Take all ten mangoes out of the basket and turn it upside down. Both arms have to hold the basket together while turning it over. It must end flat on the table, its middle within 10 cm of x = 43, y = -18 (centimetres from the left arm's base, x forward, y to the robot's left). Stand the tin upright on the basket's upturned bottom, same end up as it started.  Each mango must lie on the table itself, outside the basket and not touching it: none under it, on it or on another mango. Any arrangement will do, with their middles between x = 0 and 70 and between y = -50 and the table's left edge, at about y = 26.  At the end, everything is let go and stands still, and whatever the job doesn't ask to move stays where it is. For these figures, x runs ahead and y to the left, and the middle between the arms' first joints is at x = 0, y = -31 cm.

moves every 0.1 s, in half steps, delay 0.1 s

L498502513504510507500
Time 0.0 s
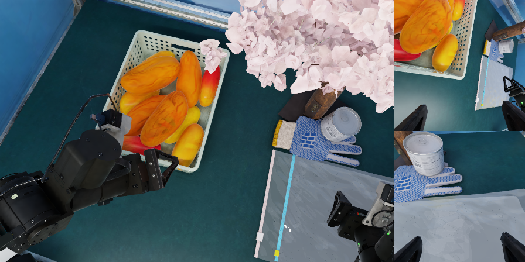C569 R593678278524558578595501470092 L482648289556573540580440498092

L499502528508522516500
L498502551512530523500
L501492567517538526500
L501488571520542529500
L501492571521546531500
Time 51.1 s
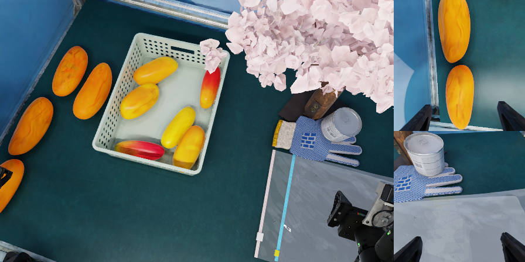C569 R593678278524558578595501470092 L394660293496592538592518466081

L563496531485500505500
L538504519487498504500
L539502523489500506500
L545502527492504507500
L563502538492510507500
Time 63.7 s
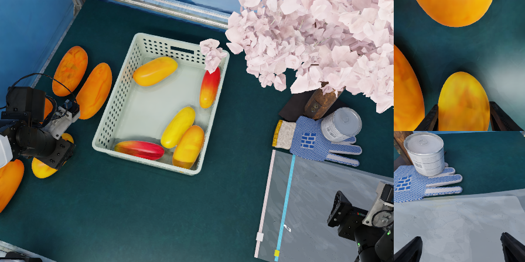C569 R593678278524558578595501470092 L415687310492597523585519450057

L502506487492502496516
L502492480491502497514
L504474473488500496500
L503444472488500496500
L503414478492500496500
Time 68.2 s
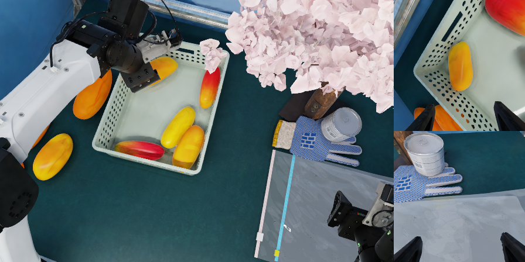C569 R593678278524558578595501470092 L471660353513589543543534416072

hold
hold
hold
L506522519502498499500
L514542542506496498500
L513542540506496498500
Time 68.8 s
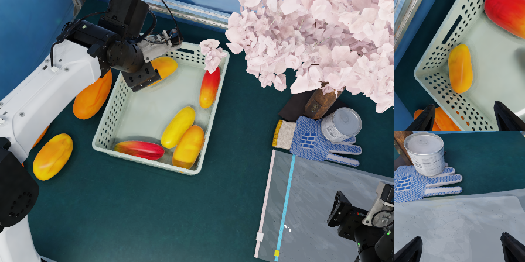C569 R593678278524558578595501470092 L471661354515589543543534416072

L512552542506496498500
L508552542506498498500
L505552545506498498500
L502568544
L499574542
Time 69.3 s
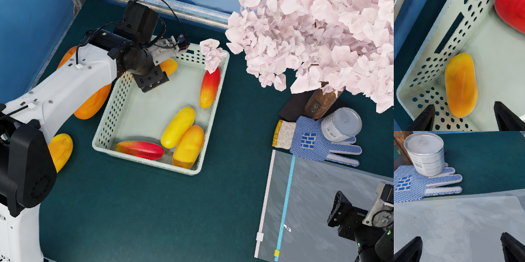C569 R593678278524558578595501470092 L474674360515589543543534416072

L498552537
L493548536502496499500
L490546533
L489534525
L487522513498496501500
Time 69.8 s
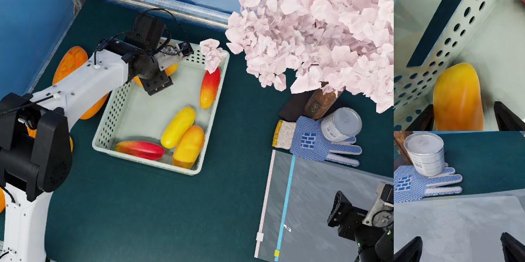C569 R593678278524558578595501470092 L475687365514589543543534416072

L487508506498498501460
L486508503496498501460
L483492487495498504460
L479476475493496504460
L477448468489496506460
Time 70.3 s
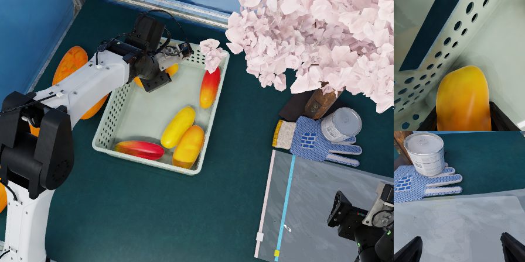C569 R593678278524558578595501470092 L475688366514589543543533416054

L475418462489496506460
L480382471493498504490
L484354484
L492352503508498497490
L494368506511496496490
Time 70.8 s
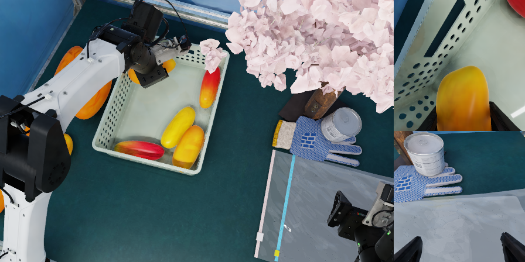C569 R593678278524558578595501470092 L474676363513591539542531415054

L491414497506496498490
L486448490
L485466486
L486468490
L487466494
